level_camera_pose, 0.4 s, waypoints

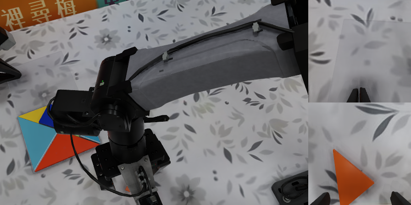R -36 575 203, 4 98 -18, -92 -4 -39, 77. L -324 592 461, 65 67 36, 50 -1 -87, 4. Camera 608, 0 84 54, 100 -1 0
R491644301504598482408496461077 L419648365565567536550499413004

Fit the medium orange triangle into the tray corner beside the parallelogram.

R492646300508598482408500461077 L419649365564568535550498413005
